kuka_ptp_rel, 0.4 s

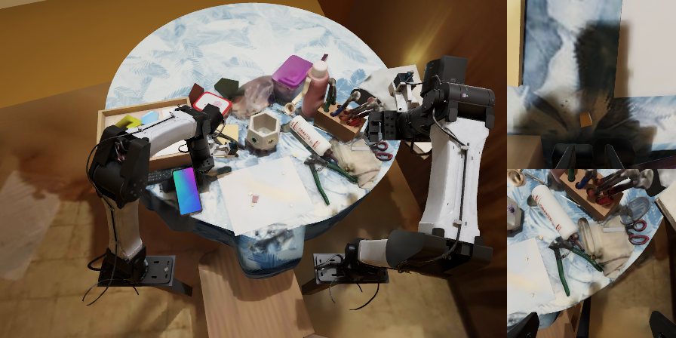R joints -13 78 97 -84 -7 -12, 274 -356 301, 44 2 -90, 0 -100 -2, 95. L joints -28 117 84 -61 0 45, 320 136 36, -5 3 -100, -96 -28 4, 25. Camera -127 -16 857, 48 -1 -88, -1 -100 1

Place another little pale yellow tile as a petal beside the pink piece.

L: PTP_REL {A1 -0.49, A2 1.31, A3 -0.95, A4 2.31, A5 -0.22, A6 -2.26}
L: GRIP(26.2)
